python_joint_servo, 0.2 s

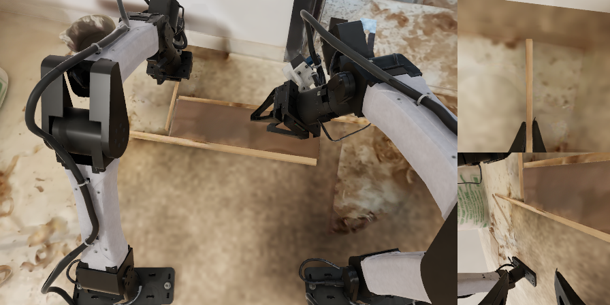R joints 10 86 63 -48 -45 26, 284 -54 159, 10 74 -66, -9 -66 -75, 45. L joints -9 130 101 -44 0 0, 498 152 17, 29 -4 -96, -15 -99 -1, 5. Camera -9 -11 704, 39 4 -92, 0 -100 -5
right.servo_j([0.178, 1.500, 1.095, -0.842, -0.781, 0.459])
right.gripper.move(0.045)
left.servo_j([-0.162, 2.278, 1.764, -0.769, 0.002, -0.008])
left.gripper.move(0.005)

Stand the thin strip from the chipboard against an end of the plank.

right.gripper.move(0.046)
left.servo_j([-0.175, 2.271, 1.733, -0.771, 0.004, -0.029])
left.gripper.move(0.000)
